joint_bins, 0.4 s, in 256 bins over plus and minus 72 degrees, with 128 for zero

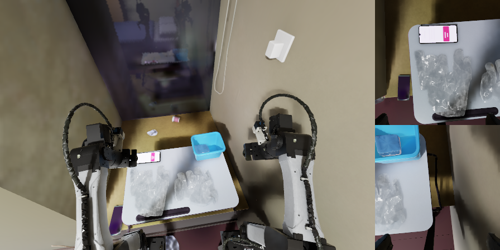R joints -13 77 98 -86 -5 -12, 268 -276 317, 44 -1 -90, 0 -100 1, 93. L joints 12 76 97 -84 7 10, 272 266 319, 47 -2 -88, 0 -100 2, 92. Camera -56 29 877, 66 -4 -75, -6 -100 0

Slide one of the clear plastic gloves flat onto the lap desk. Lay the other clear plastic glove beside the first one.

127 128 128 128 127 127 255 128 128 128 128 128 128 255
